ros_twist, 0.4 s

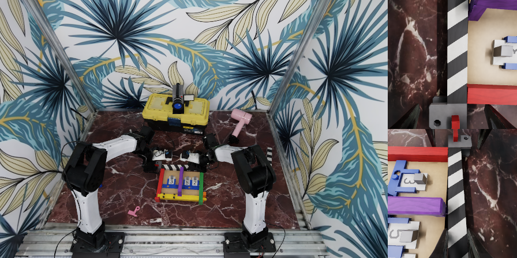R 331 -54 27, 1 70 -72, 100 -1 1, 22. L 338 102 27, -2 -39 -92, -100 0 3, 79. Camera -109 -63 898, 62 -1 -79, 0 -100 2

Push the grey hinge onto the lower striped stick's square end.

right_twist: {linear: {x: 0.000, y: 0.000, z: 0.000}, angular: {x: 0.00, y: 0.00, z: 0.00}}
right_gripper: {position: 0.009}
left_twist: {linear: {x: 0.003, y: 0.018, z: 0.043}, angular: {x: 0.00, y: -0.02, z: 0.00}}
left_gripper: {position: 0.080}
